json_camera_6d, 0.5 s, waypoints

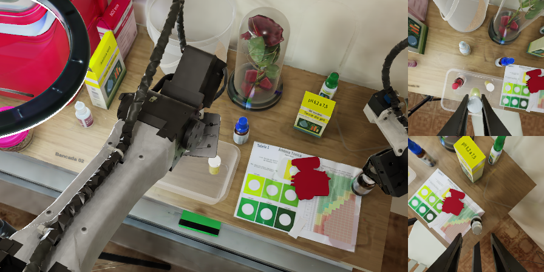R 286 46 726, -19 9 98, 90 -39 21, 48. L -23 -1 734, 6 4 100, 99 11 -7, 22. Camera 777, 0 -46 -89
{"right": {"position": [0.286, 0.046, 0.726], "rotation": [-0.404, -0.915, 0.004, 0.895, -0.395, 0.207], "gripper": 0.048}, "left": {"position": [-0.023, -0.001, 0.734], "rotation": [0.111, -0.993, 0.035, 0.992, 0.109, -0.067], "gripper": 0.022}}

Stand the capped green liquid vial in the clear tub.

{"right": {"position": [0.284, 0.050, 0.747], "rotation": [-0.407, -0.913, 0.002, 0.894, -0.398, 0.207], "gripper": 0.048}, "left": {"position": [-0.020, 0.002, 0.761], "rotation": [0.117, -0.992, 0.040, 0.991, 0.114, -0.067], "gripper": 0.012}}
